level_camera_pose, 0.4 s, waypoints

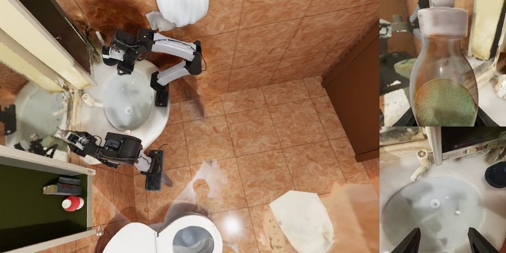R -339 828 622, -63 78 2, 4 1 100, 60. L -550 911 286, -88 7 47, 47 -1 88, 57. Camera 1058, 0 94 35, 100 0 0
R415707405437578502504501600060 L363728321412507547547499588057

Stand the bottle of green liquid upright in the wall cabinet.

L361725322412504547547500588047
